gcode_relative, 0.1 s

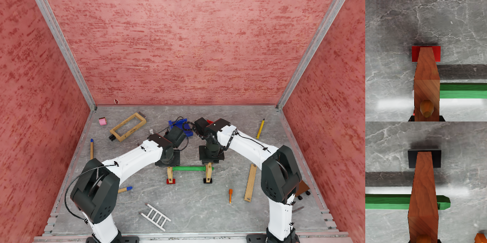R 307 -81 100, 0 0 -100, -1 -100 0, 16. L 312 95 98, 27 -5 -96, -1 -100 5, 16. Camera -101 51 885, 63 -2 -77, -1 -100 1

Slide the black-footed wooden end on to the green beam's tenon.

T1 G91 G1 X0.7 Y-0.5 Z1.3 A0.1 B-0.2 C0.0 S43.5
T2 G91 G1 X0.5 Y-0.8 Z0.0 A0.2 B-0.1 C0.2 S0.0
